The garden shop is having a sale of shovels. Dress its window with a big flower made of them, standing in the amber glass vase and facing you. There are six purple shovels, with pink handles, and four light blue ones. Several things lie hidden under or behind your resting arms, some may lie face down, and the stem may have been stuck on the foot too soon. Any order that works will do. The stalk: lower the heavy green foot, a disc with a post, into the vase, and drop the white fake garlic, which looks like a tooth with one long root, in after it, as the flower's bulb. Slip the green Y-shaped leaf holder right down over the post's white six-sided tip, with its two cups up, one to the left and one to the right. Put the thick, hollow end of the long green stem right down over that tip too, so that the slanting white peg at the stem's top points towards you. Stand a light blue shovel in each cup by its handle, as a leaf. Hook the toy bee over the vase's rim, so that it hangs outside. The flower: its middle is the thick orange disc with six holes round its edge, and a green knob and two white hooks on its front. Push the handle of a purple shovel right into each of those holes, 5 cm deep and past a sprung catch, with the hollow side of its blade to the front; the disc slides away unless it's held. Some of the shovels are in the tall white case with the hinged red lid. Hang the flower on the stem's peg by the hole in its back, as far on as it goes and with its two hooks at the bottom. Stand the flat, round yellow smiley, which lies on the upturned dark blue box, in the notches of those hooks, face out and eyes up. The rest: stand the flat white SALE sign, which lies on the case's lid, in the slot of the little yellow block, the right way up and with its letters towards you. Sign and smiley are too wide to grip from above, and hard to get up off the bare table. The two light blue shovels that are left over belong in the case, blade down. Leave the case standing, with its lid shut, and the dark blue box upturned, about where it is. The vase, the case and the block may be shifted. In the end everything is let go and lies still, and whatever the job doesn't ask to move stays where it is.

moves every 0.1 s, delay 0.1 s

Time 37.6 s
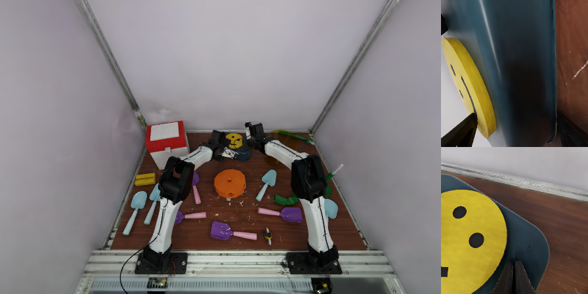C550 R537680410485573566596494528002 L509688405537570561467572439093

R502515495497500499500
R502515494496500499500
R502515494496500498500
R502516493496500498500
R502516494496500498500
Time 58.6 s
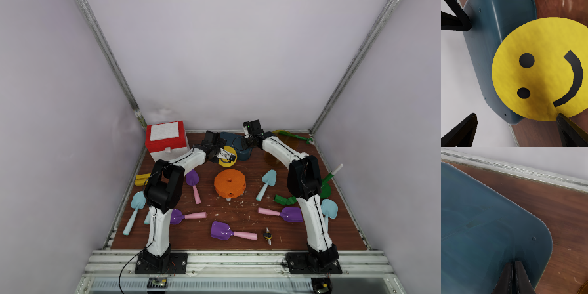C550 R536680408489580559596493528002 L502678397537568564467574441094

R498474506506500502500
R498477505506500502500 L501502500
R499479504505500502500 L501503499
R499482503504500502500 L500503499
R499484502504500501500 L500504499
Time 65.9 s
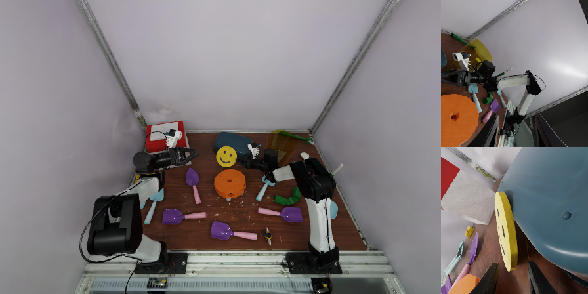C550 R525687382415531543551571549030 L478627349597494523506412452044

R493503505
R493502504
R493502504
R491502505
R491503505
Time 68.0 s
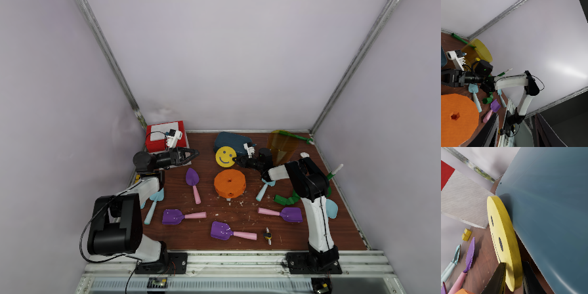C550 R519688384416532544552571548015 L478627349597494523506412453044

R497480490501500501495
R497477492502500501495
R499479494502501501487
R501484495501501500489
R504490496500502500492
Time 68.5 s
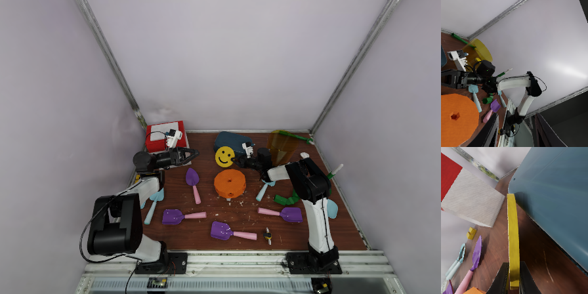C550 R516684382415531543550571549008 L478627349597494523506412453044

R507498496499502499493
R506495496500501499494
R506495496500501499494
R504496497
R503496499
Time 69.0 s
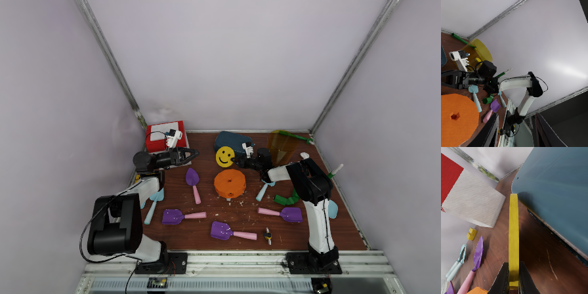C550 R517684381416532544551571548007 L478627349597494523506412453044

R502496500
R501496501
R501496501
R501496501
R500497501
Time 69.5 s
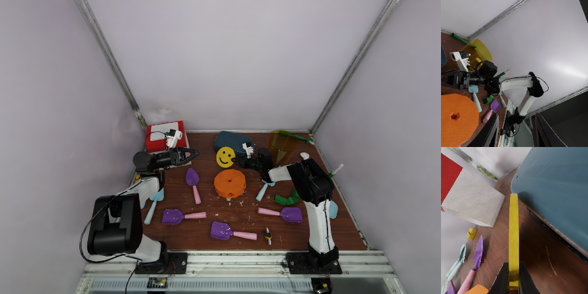C550 R517683380416532543552571547007 L478627349597494523506412453044

R500497501
R499497500
R499497500
R499497500
R499497500
R499497500
R499497500
R499497500
R499498500
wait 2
R497485497 L504498503499500501500
R495470494500499501493 L509496505
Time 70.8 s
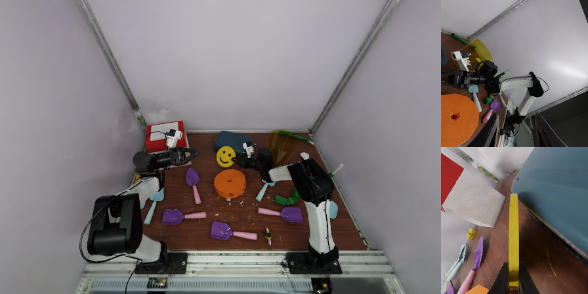C550 R517683381416532544552571548007 L478628349597494523506412453044

R492448487499495506493 L507494505
R491435483498491510493 L506489502
R489432473494485513493 L502486501505499501500
R489433467491480515493 L502486499505499500500
R492433461490476514493 L502484499506500500500
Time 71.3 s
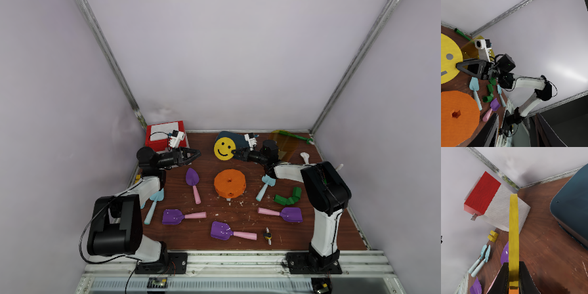C550 R516659376410521538540573555007 L479631351597496523506409458044

R495429458491474514493 L502484498506500500500
R501428454492473512493 L501485498505500500500
R505429451492472510493 L501489498504500500500
R507442454493474507493 L501495499
R507453459493477504493
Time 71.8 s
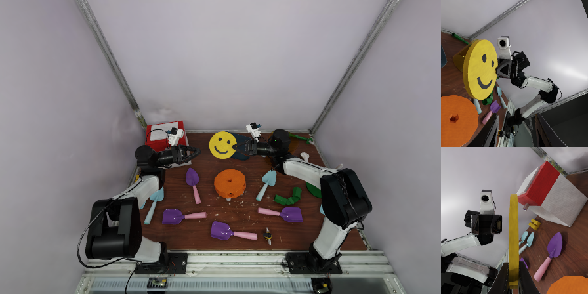C550 R516631360400505508509580559007 L479626350597495523506412453044

R504474474494485502493
R502487488494491500493
R500496497495496500493
R500498502496498500493
R500498504 L500502500
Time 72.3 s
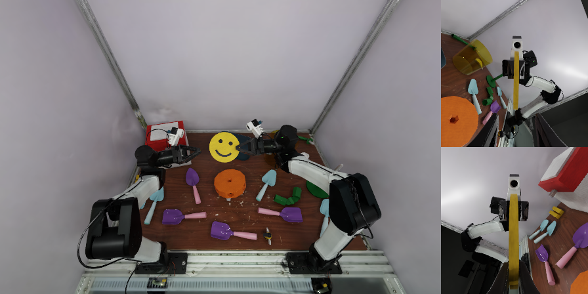C550 R518622351400502492497582557007 L480626350597495523506412453044

R500499505
R499500506
R499502505 L500502501
R499505504 L500502500
R499507504
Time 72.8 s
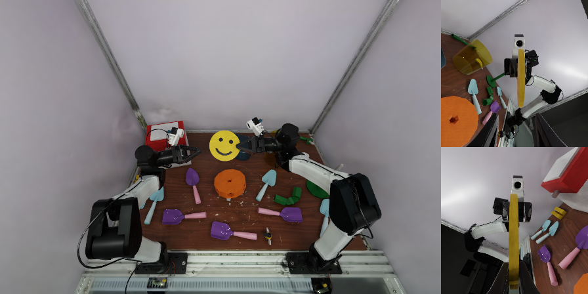C550 R518619352400501491496582557007 L480626350597495523506412453044

R499506503
R499504502
hold
hold
hold
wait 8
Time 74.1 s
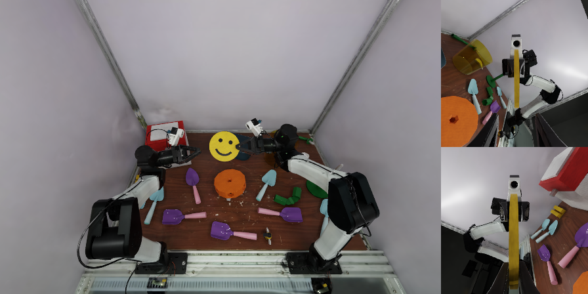C550 R517621352400502491496583555007 L480626350597495523506412453044

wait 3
L508500502
L517499503500501501500
L523498505
L522495506
L517490507504498501500
L513489506505498501500
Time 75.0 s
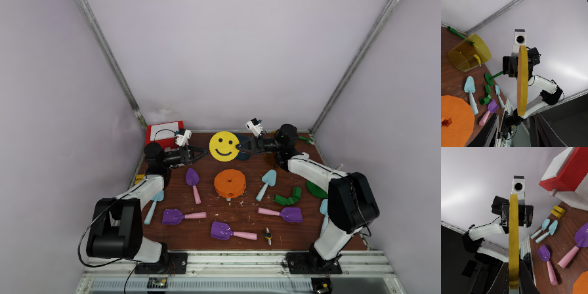C550 R517621352400502491496583555007 L487628351598496521505410457044

L509489505505498501500
L508488504505499501500
L507488503505499501500
L508488503505500500500
L509488502505500500500
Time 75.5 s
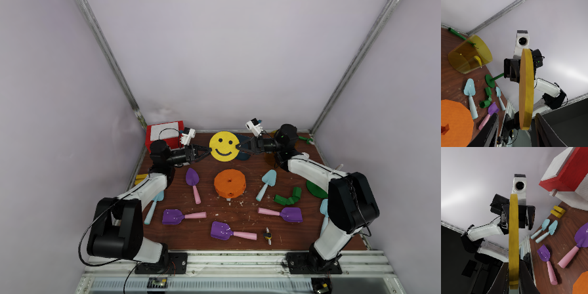C550 R517621352400502491496583555007 L491629352598497522507410457044

L508488502505500500500
L505489503505500500500
L502490503505500500500
L501490503504500500500
L501491502504500500500
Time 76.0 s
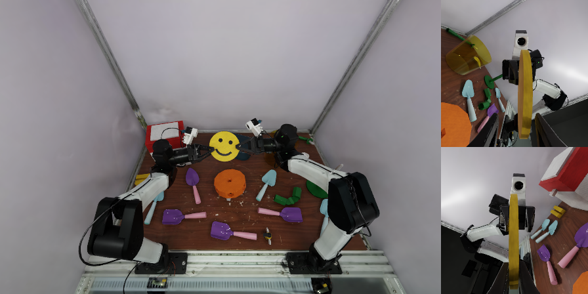C550 R517621352400502491496583555007 L493628352597496522507410456044

L501491502504500501500
L501491502504500501500
L500492501504500500500
L500495500
L500498499
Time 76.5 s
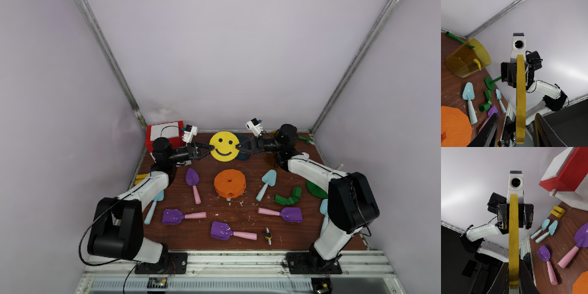C550 R517621352400502491496583555007 L493626353597496522507411454044

L500498499
hold
hold
hold
L500500499500500500460
L500500499500500500460
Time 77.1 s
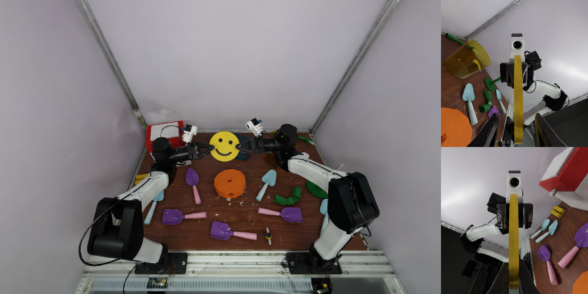C550 R517621352400502491496583555007 L493625353597496522507412453033

L500501499499500500478
L500502500499500500494
L500501500499500500494
L500501500499500500494
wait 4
R500500500500500500520
R500500500500500500520
R500500500500500500516
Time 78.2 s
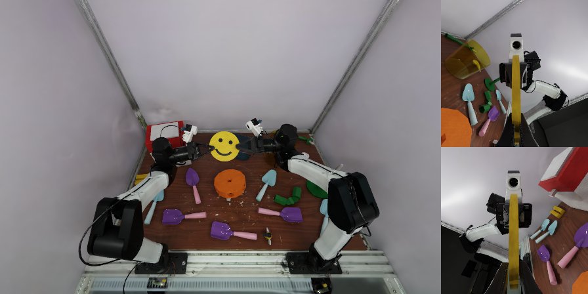C550 R518621353400502491497583555010 L494625353597495522507412452007

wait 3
R508500501
R517500501
R523500502
R525501501
R521503497
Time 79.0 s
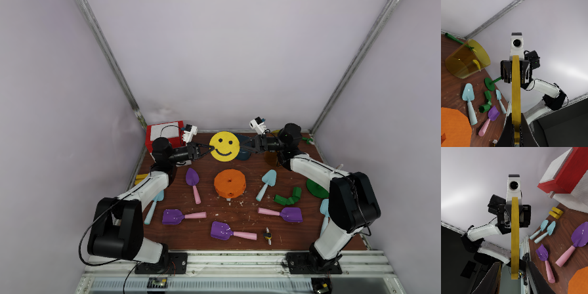C550 R521621354400502492497583556026 L494625353597496522507412453008

R516505494
R512506494
R511504494
R511504495
R511506496
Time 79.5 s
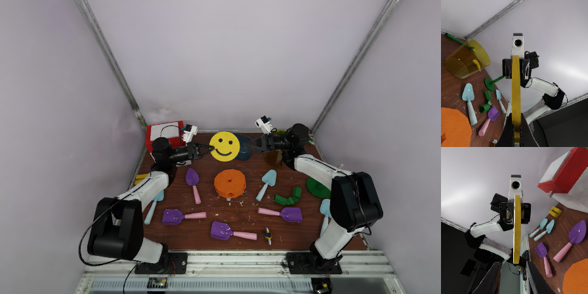C550 R528620355400501491496582557026 L494625353597496522507412453008

R511506496
R509507496
R506507497
R504508497497500499500
R502508498497500499500
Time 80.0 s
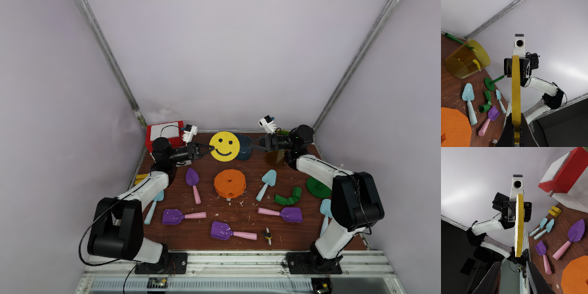C550 R531619354400501491496581558026 L494625353597496522507412453008

R502509498497500499500
R502509498497500499500
R502508499497501499500
R502507499
R502503499
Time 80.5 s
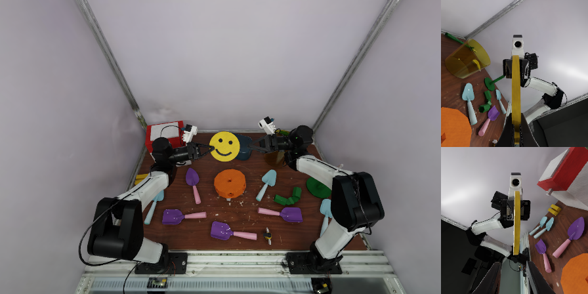C550 R531621354400502491496583556026 L494625353597496522507412453008

R501499498
R500496498
R500496499
R500498500
hold
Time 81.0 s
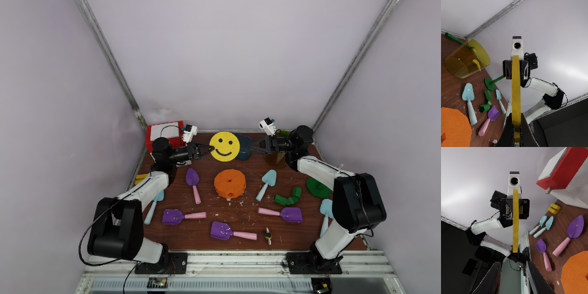C550 R531621353400502491497583555026 L494625353597496522507412453008

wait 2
R505496505498506499500 L503502512498498500493
R510492509497511499500 L507503524496495499493
R519488515494521497500 L513509546492490497493
R526489521493528496500 L517511563490485495493
R531499525490532492500 L518516571489480494493
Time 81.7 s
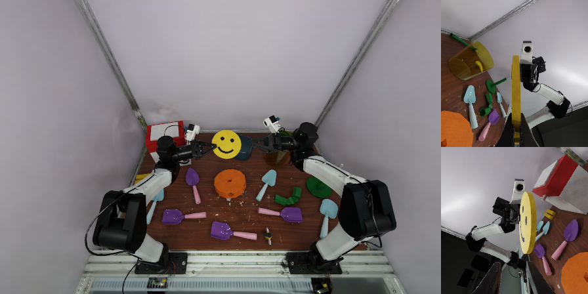C550 R535617355400503503504584554026 L497629360596496527508409459008

R533510529487534490500 L518519573489477493493
R536522530485534487500 L516523571490475493493
R538527530485534485500 L514526569490473492493
R542528527485533482500 L510535563489471492493
R544526525487531480500 L506540558489469491493
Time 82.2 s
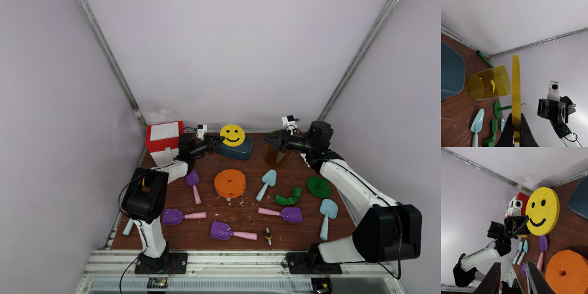C550 R548620364412520543535587533026 L505645384586500551511402482008

R547525522488529477500 L499546548489467491493
R548527519488528476500 L493548541490466491493
R550530516486526474500 L487545528492468491493
R551531514486524473500 L482544518495471492493
R552531514485522472500 L483537511498479493493
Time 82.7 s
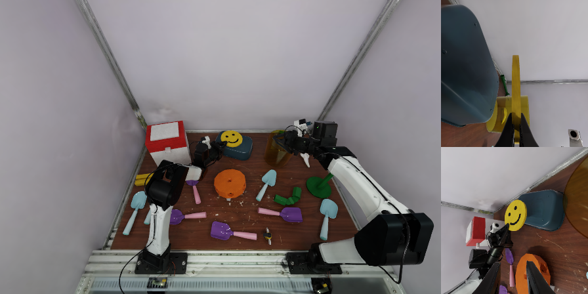C550 R564629371442550564566576501026 L508669397562510578507400506008

R553537515483521471500 L486530508501487495493
R553542514481519470500 L491513507504493496493
R554541512480518469500 L494499505505496497493
R550535510482516470500 L497493503505498497493
R547530509483513471500 L498493502505499498493
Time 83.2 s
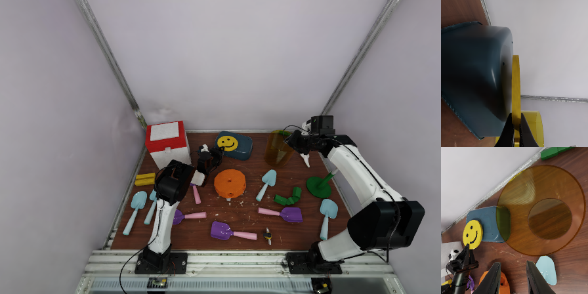C550 R581641376480577561584545471026 L504681399551511585504401511008

R539525508486510474500 L499495502504499498493
R533522508487508477500 L499497502503500499493
R525518507490506482500
R521514507492505485500
R516511507493504488500
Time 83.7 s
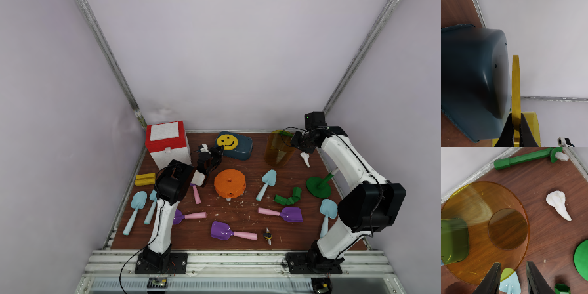C550 R594649379511587549589514456026 L504679399550507586502400507008

R512509508494503489500
R507507507496502493500 L500498501
R503507505497501496500 L500498500
R500505505
R498504506
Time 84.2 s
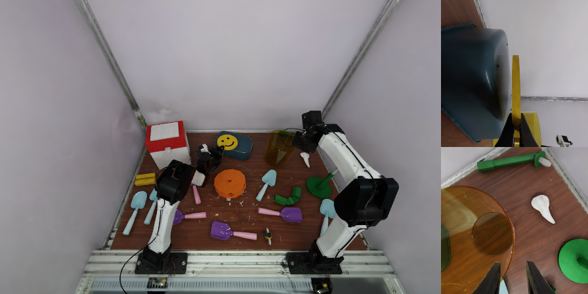C550 R598651380521587544588503453026 L504679399550507586502400507008

R498504507
R497504507
R497504506
R498503503
R499500502
